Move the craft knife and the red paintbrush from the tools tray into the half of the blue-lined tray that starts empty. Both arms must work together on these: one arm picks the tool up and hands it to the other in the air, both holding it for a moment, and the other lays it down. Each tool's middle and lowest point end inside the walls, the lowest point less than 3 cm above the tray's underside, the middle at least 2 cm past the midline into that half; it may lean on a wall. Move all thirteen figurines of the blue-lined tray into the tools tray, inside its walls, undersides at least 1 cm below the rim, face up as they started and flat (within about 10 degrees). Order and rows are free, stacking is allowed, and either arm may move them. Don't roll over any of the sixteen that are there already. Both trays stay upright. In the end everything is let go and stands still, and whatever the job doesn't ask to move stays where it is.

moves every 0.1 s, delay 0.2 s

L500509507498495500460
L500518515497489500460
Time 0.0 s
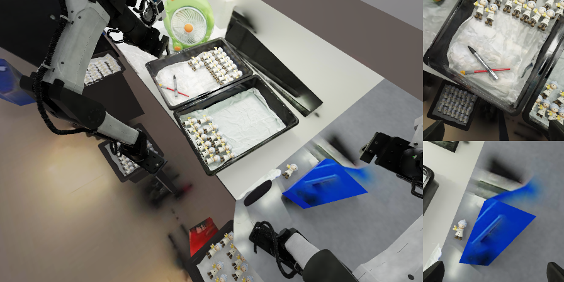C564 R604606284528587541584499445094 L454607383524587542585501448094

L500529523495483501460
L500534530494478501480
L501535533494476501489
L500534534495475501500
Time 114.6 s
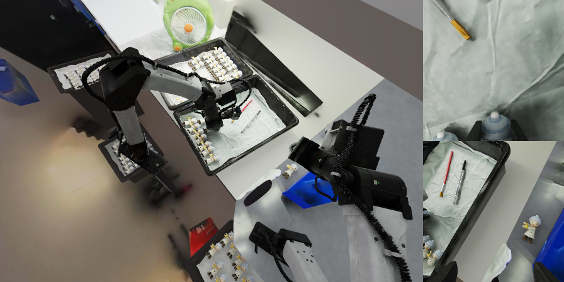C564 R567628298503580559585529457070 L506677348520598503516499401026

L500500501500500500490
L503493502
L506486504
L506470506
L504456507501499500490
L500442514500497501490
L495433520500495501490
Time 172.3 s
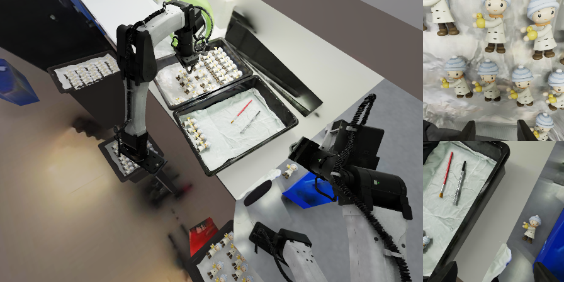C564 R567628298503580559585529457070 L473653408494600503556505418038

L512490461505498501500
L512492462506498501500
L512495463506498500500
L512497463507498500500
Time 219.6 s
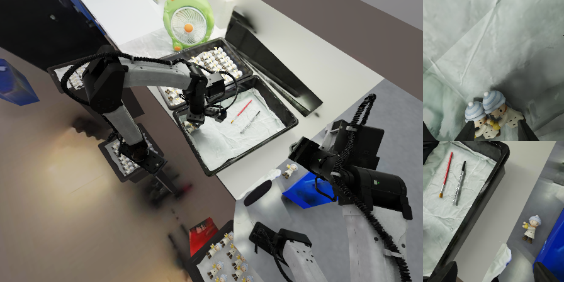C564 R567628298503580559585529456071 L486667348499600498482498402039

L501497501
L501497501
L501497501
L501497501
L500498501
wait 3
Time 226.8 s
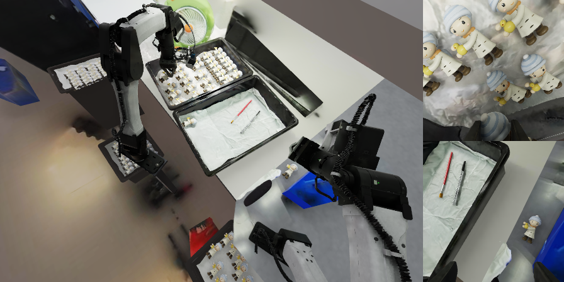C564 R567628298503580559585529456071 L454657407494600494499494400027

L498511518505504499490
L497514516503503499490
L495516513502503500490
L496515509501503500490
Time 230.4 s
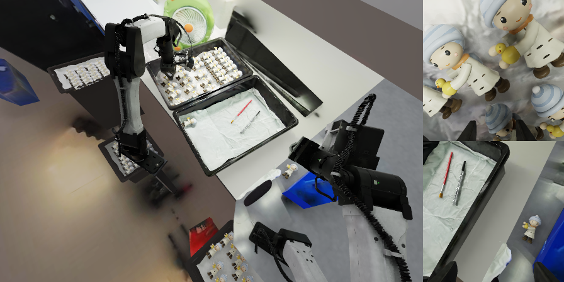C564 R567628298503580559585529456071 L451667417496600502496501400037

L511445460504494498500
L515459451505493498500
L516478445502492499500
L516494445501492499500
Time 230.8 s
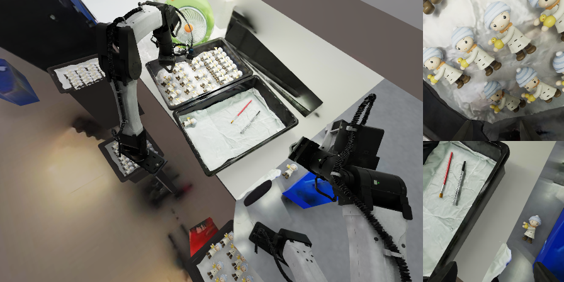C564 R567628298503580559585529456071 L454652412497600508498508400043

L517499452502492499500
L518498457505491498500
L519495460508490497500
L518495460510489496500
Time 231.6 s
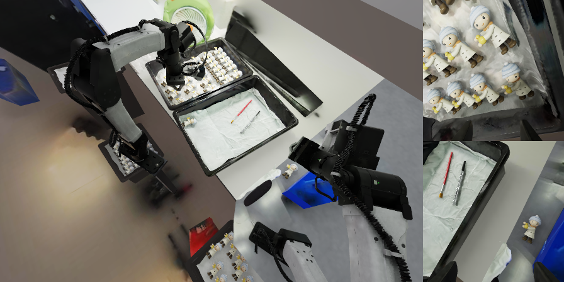C564 R567628298503580559585529456071 L466649381499599514505514401043

L515500462509487496500
L515503462510487496500
L514505464510486495500
L513511466509486495500
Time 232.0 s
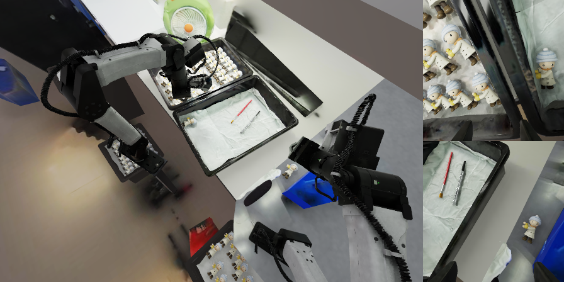C564 R567628298503580559585529456071 L473649368500598521509521403043

L512515470509486495500
L507512482507488496500
L505514488507489496500
L504516493507490495500
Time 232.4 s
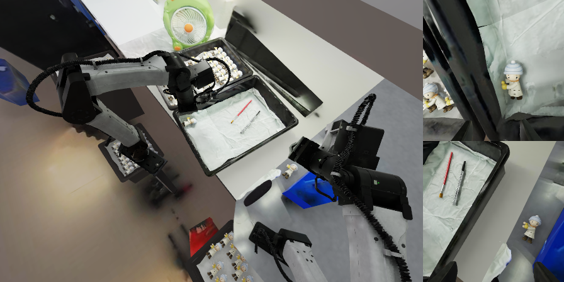C564 R567628298503580559585529456071 L478653355500596527513527405043

L503519493506491496500
L503517493505493496500
L503514499505493496500
L501514501504494497500
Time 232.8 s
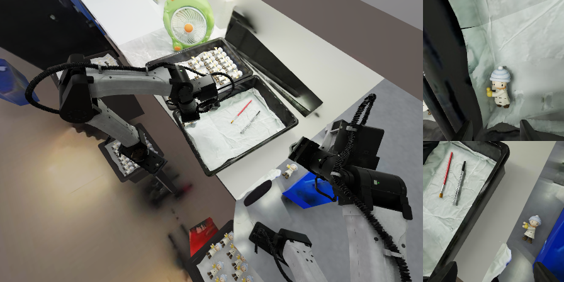C564 R567628298503580559585529456071 L480658351499595530519530406043

L500513503503495498500
L500514502503496499500
L499514502503497499500
L499514501503497499500
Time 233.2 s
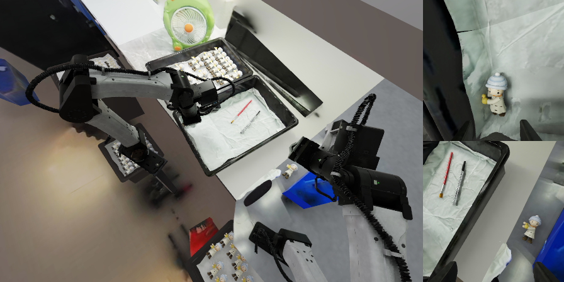C564 R567628298503580559585529456071 L481661351501595532523531408043

L499513501502497499500
L499510501502497499500
L498508501502498500500
L497506501502498500500
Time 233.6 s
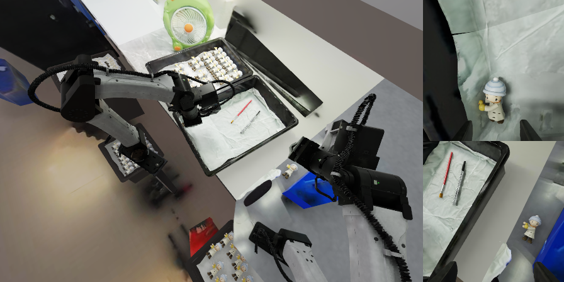C564 R567628298503580559585529456071 L481664352501594533523532408043

L496505500
L496505500
L496505500
L496504500
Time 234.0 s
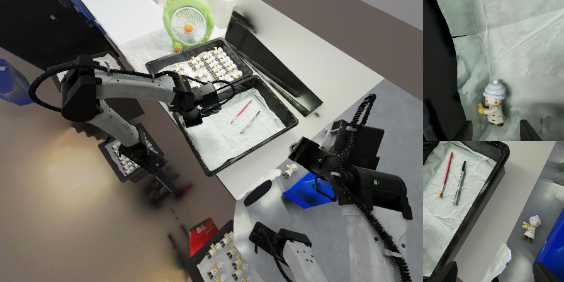C564 R567628298503580559585529456071 L481664352501594533524532408043

L498502500
hold
hold
hold
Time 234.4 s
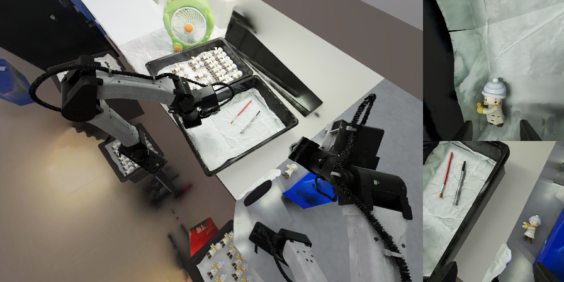C564 R567628298503580559585529456071 L480666352500594534525533409043

hold
hold
L500504502
L500509504
L501514507
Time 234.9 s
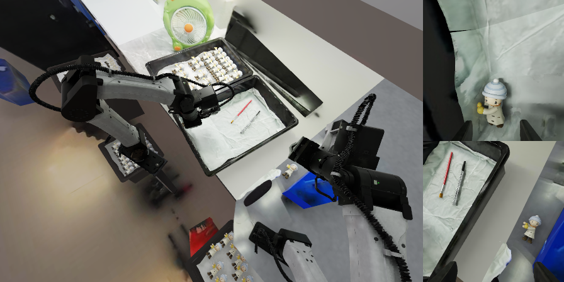C564 R567628298503580559585529456071 L480666352500594535525533409043

L501518509
L502520510
L502521510
L503520510
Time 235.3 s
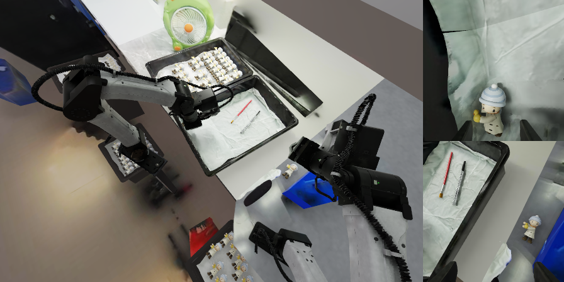C564 R567628298503580559585529456071 L480670353500594535526534410043

L503519510
L503513508
L503508506
L503504504
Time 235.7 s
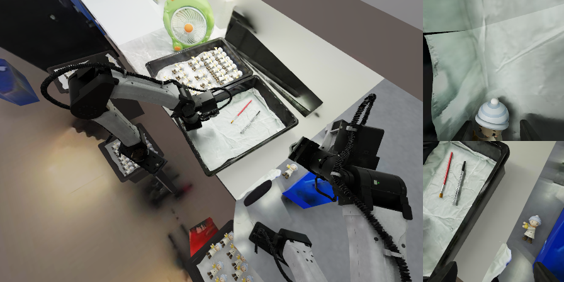C564 R567628298503580559585529456071 L480675355500594535527534410043

L501503503
L500504502
L499504501
L499503500498501501471
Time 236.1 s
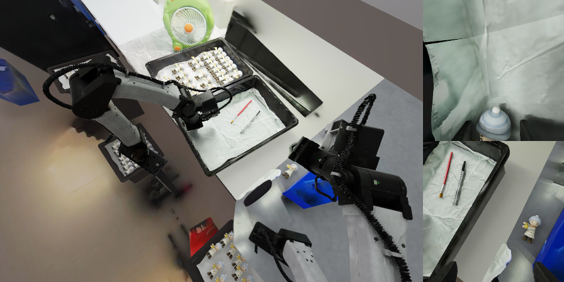C564 R567628298503580559585529456071 L481676356501593536527534410043

L500502499499501500471
L501501499499501500484
L501501499499500500485
L501501498499500500485
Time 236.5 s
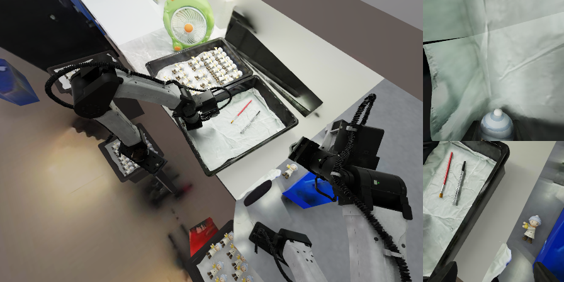C564 R567628298503580559585529456071 L481677356500593536525534410030

L501501499499500499485
L504493498
L507486497
L509470496
L511456496
L517445487
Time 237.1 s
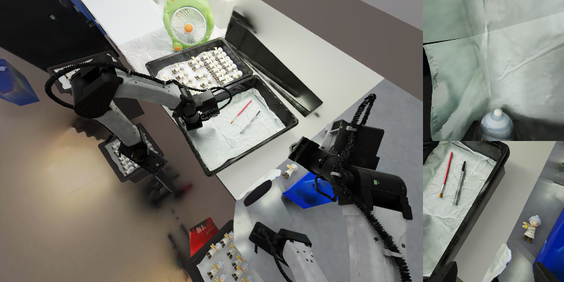C564 R567628298503580559585529456071 L481676356500594535525534409030

L521439476
L513438481
L501441494499496502490
L480458512499490504490
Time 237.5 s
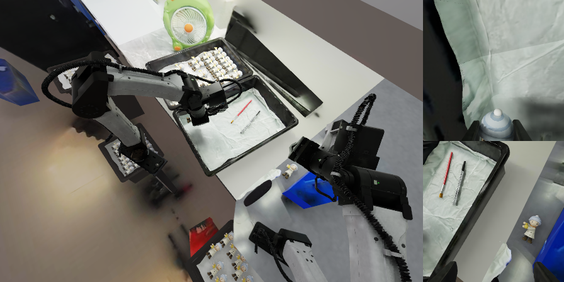C564 R567628298503580559585529456071 L490661353505593535523533408030

L470469524499487505490
L464480530499486505490
L467481532499488503490
L471482532500491501490
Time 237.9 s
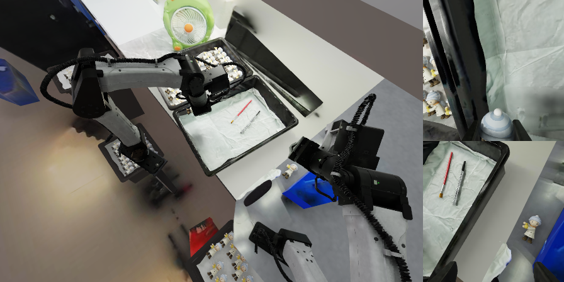C564 R567628298503580559585529456071 L488650358501594535531533411030

L473482532500494500490
L474483532500495500490
L476483533501496499490
L478484534501496499490
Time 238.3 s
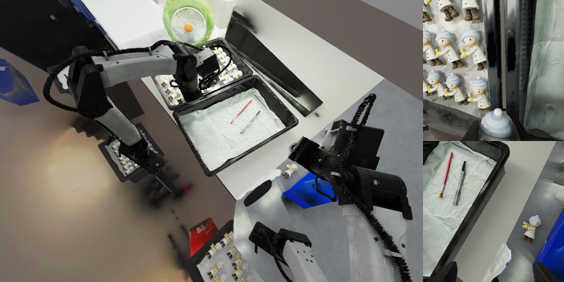C564 R567628298503580559585529456071 L478648370494594534542533416030

L479487535501496499490
L481489537501495499490
L482491537501495499490
L483491538501495499490
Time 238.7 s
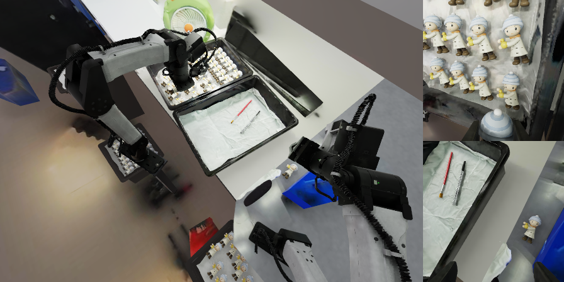C564 R567628298503580559585529456071 L468646382490594533549533420030

L484490540502496498490
L484491542503496497490
L484493542503497497490
L485495542503496498490
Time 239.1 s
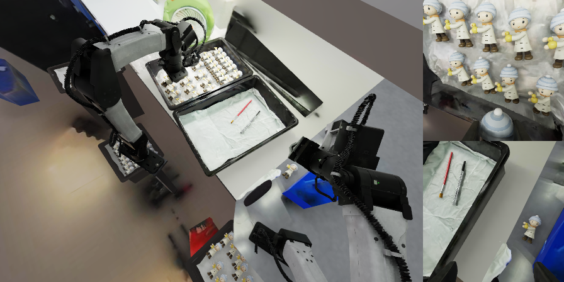C564 R567628298503580559585529456071 L460647393486594530556533424030

L486496543504496498490
L487498544504495498490
L486499544504494498490
L486502544504494498490
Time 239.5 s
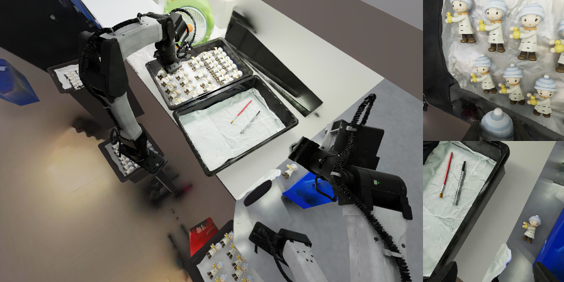C564 R567628298503580559585529456071 L453649405484595528561532428030

L486505543504494498490
L487511540504495498490
L489514537504496498490
L495508527504498498490
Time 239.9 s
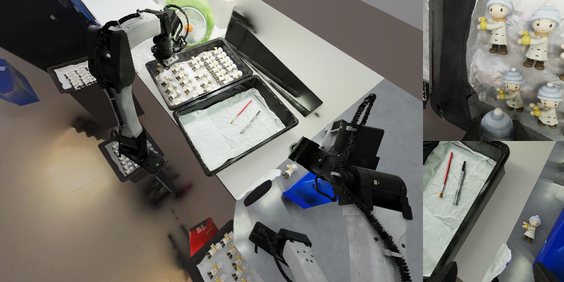C564 R567628298503580559585529456071 L446653417481594527567532433030

L498508523505499498490
L500507521505499497490
L500510521505499498490
L499511517503499498490
